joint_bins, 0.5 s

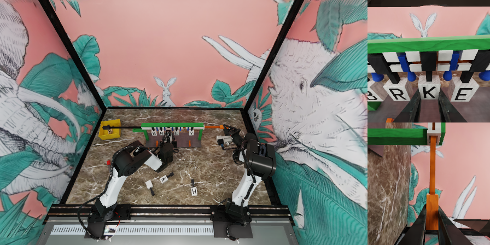R joints -18 110 39 72 -51 -90, 447 -319 159, 85 53 -1, 2 0 100, 18. L joints -50 130 56 68 -48 -3, 435 30 95, 100 3 -8, 3 -100 -2, 30. Camera -118 -55 897, 63 -1 -78, 0 -100 1

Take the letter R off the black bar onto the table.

128 128 128 128 128 128 41 128 127 126 128 129 128 114
